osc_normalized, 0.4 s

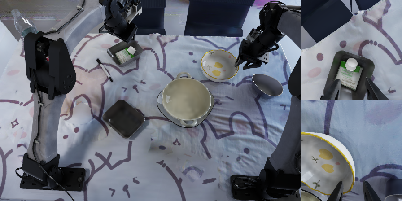R 439 -311 64, 4 22 -97, -22 -95 -23, 34. L 524 129 113, 36 -21 -91, -54 -84 -2, 42. Camera -77 -1 737, 46 4 -89, 5 -100 -2

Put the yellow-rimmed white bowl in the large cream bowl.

[0.006, 0.023, -0.120, 0.000, 0.000, 0.000, 0.27, -0.389, 0.063, -0.011, -0.109, 0.120, 0.368, 0.26]
